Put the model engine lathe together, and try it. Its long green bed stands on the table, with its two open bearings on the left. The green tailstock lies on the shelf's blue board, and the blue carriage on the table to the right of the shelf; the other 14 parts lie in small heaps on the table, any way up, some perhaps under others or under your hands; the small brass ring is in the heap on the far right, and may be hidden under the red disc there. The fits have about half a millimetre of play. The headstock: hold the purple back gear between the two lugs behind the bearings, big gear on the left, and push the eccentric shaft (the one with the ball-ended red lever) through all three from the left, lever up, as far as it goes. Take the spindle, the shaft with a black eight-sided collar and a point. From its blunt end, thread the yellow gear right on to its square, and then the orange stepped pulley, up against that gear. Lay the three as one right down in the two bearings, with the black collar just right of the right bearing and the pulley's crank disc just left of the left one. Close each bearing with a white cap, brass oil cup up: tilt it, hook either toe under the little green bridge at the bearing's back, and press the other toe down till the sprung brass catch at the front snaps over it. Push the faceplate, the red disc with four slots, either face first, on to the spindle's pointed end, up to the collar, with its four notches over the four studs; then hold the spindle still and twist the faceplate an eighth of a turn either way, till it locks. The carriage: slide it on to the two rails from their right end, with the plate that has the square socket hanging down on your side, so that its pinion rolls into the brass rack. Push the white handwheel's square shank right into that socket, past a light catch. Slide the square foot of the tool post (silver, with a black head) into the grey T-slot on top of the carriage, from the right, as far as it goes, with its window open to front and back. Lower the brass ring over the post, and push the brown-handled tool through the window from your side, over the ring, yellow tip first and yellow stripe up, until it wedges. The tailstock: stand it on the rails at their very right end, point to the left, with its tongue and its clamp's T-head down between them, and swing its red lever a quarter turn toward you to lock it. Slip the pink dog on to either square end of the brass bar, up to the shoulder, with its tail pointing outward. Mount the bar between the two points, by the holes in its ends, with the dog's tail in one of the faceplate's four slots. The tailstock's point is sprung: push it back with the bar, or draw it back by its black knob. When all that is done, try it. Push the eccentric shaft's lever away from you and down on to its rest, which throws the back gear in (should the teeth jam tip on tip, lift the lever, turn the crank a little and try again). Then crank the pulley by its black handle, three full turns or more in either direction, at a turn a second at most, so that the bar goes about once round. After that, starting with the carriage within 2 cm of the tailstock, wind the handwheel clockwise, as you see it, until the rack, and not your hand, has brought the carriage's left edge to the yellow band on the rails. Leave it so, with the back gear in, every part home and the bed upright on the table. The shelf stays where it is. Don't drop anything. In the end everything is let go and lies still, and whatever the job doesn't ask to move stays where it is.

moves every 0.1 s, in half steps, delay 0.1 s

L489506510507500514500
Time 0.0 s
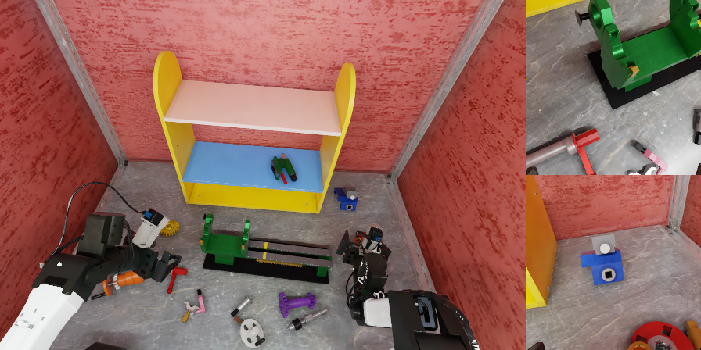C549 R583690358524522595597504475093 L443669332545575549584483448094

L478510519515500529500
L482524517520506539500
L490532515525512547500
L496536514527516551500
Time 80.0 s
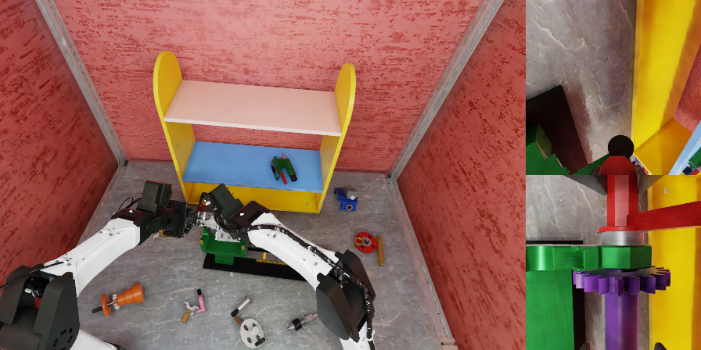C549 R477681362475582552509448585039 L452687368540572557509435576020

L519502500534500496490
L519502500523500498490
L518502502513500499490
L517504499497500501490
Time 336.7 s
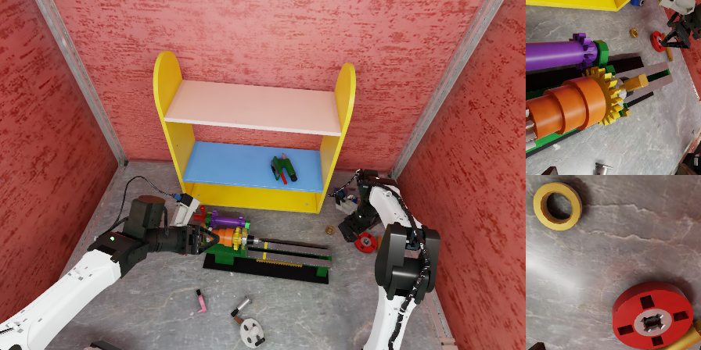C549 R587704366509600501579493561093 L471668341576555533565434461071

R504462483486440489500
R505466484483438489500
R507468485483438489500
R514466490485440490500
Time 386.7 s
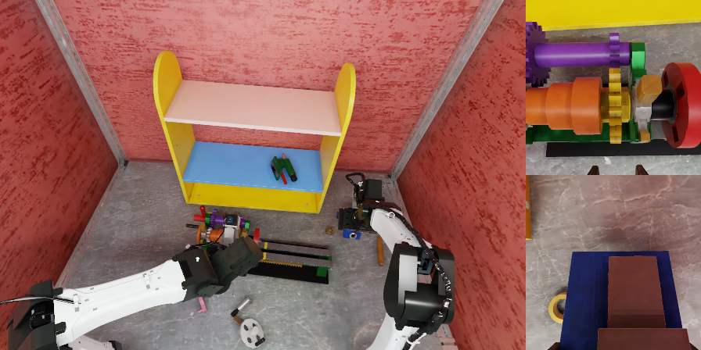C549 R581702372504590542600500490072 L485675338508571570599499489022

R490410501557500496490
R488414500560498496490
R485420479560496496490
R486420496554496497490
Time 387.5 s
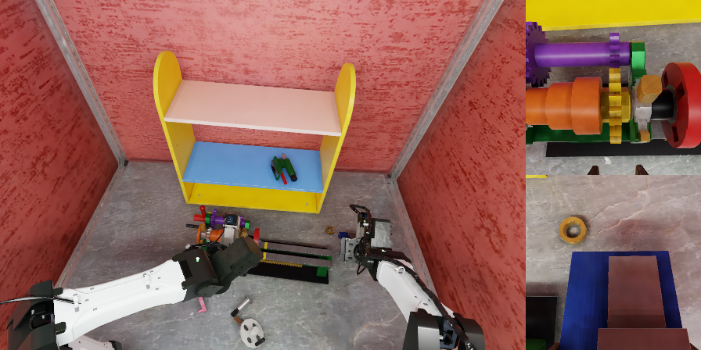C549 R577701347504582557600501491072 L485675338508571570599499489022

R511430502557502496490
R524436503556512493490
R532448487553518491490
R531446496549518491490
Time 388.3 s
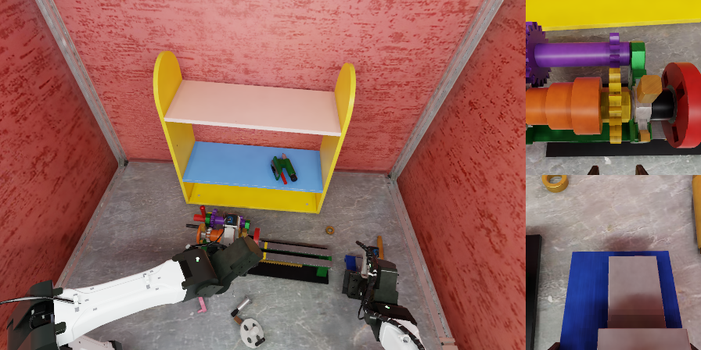C549 R577706328512574567599498484072 L485675338508571570599499489022

R485438531545504496490
R486434544542502498490
R483432549539498499490
R483434549539498499490
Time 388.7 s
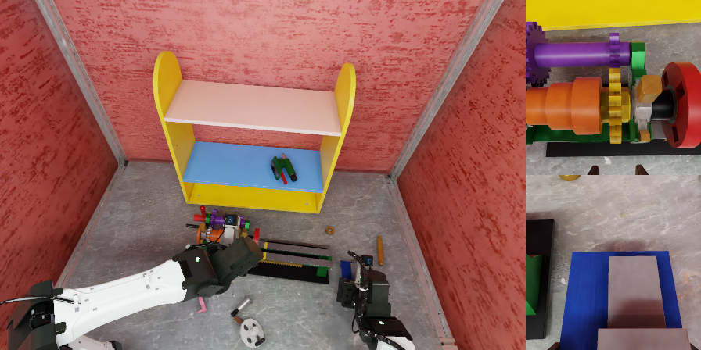C549 R574706326512572569599497486072 L485675338508571570599499489022

R485434550539498499490
R485436550538498500490
R485436550539500502490
R483436549539500502490
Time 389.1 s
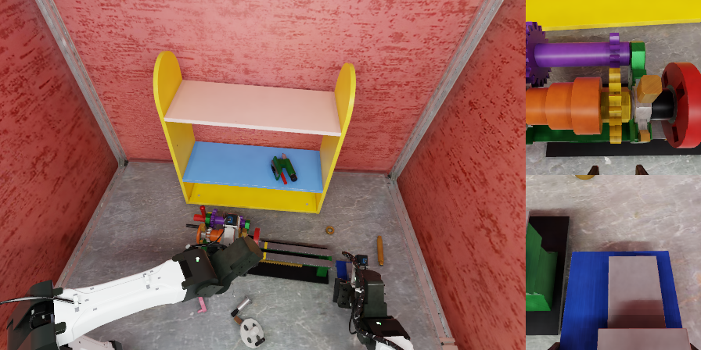C549 R571707327510572569599497489072 L485675338508571570599499489022

R488434549539500502490
R495434549538502503490
R500434548538504503490
R500434548538504503490
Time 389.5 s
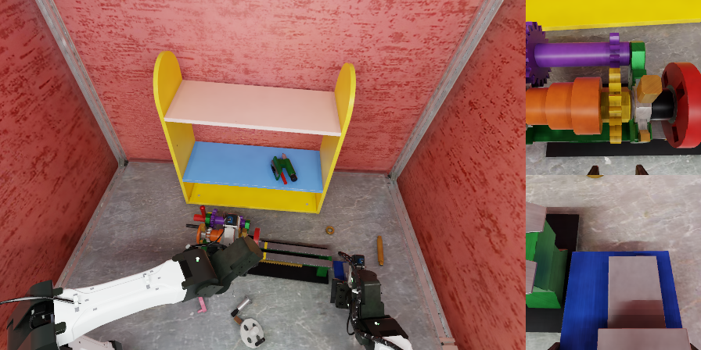C549 R570706327509571569599497490072 L485675338508571570599499489022

R500434548538504503490
R502434549538504503490
R500436548537504502490
R500440545535502501490
R498448539531502501490
R497456534525500502490
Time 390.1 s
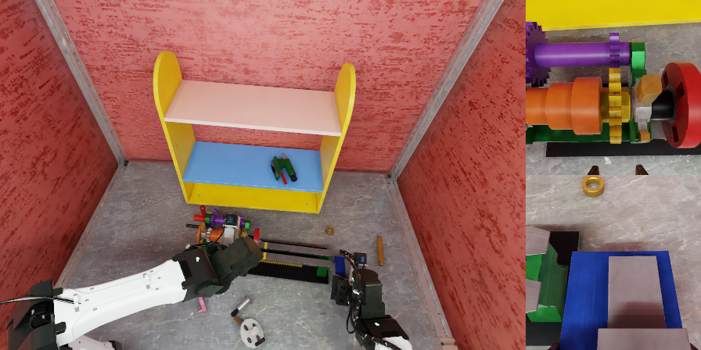C549 R570703329510566574599498489072 L485675338508571570599499489022

R497466527521500501490
R496474521516498501490
R496480514512498500490
R496488509507498500490
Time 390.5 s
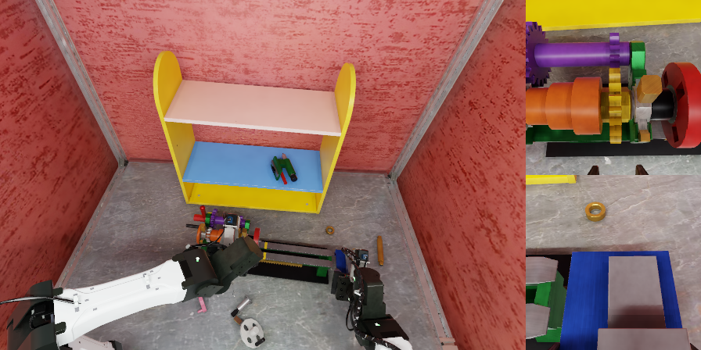C549 R570699332510560579599499488072 L485675338508571570599499489022

R497494505
hold
hold
hold
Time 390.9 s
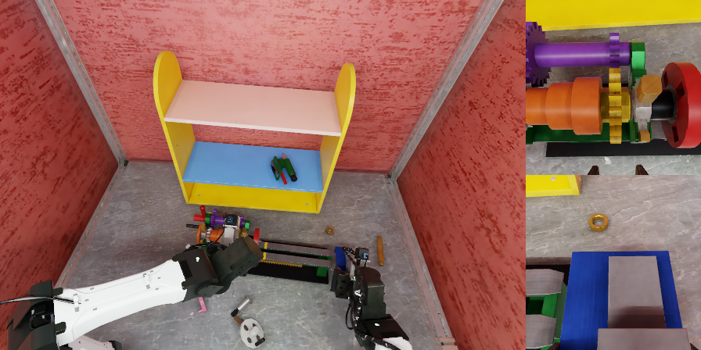C549 R570698333510559581599500488072 L485675338508571570599499489022

R499504497
R499504497
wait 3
R497502498
R492502497
R492502497
R497502498
R504502498
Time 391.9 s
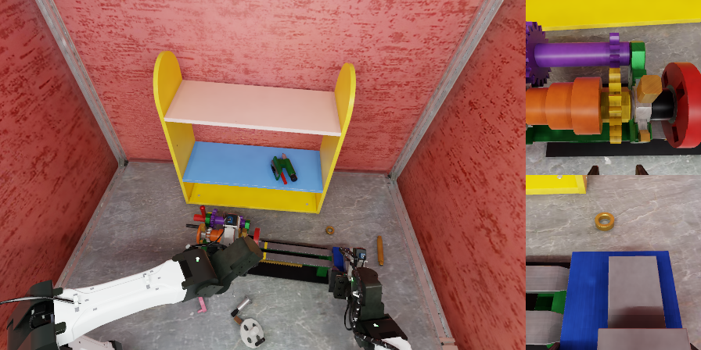C549 R568698333508559581600499491072 L485675338508571570599499489022

R506502499
R504504498
R504504498
R504504498
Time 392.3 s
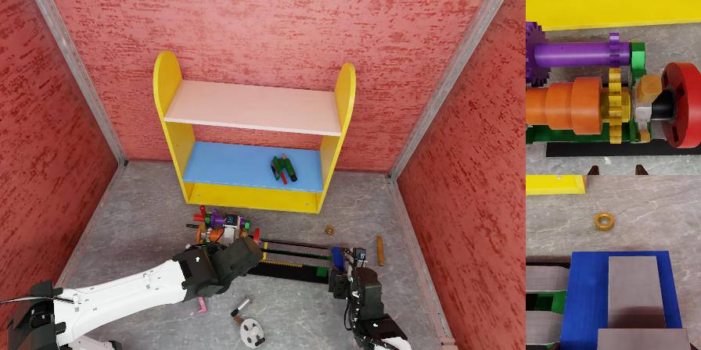C549 R568698333509558581599499490072 L485675338508571570599499489022

R503504499
R501504498
hold
hold
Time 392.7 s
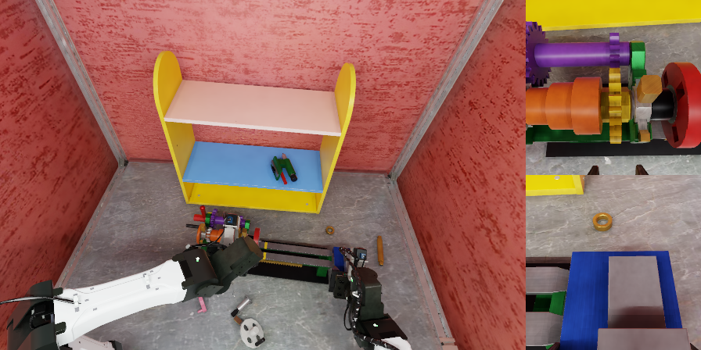C549 R568698333509558581599499489072 L485675338508571570599499489022

hold
R501504498
R502504497497502501490
R504504498
R502502497
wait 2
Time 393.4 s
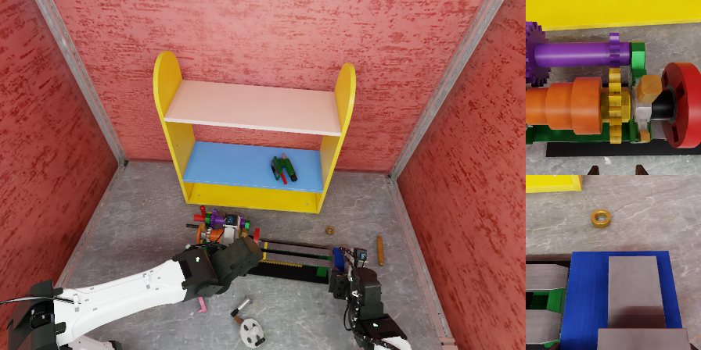C549 R569699333510560580599499488072 L485675338508571570599499489022

hold
R502496501
R501496503
R501496503
R499496502
R501496503
R499496502
R501496503
R499496502
R501496503
R499496502
R499496502
R499496502
R500494504
R500490504
R500490504
R500492504
R500492504
R498492503
R498492503
R498492503
R500492504
R500492504
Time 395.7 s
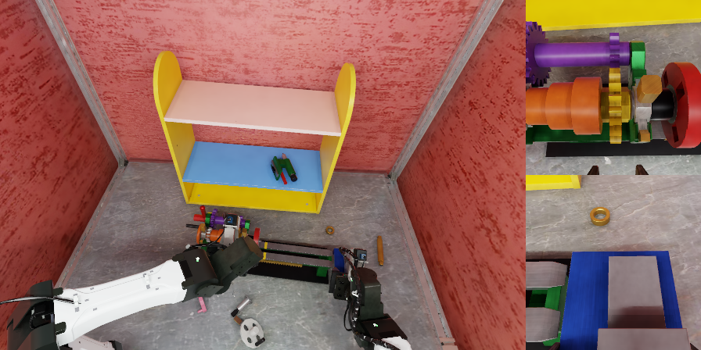C549 R569699333510560579599499488072 L485675338508571570599499489022

R498494503
hold
hold
hold
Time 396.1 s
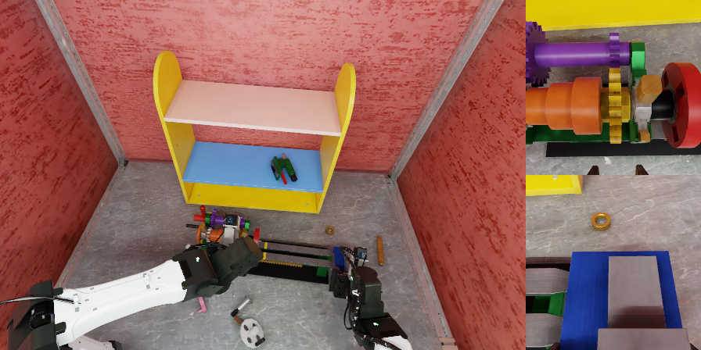C549 R568698333510559580599499488072 L485675338508571570599499489022

hold
hold
hold
R501502498
R501504498
R499504497
R498504499
hold
R501504498
hold
hold
R498504499
hold
hold
R501504498
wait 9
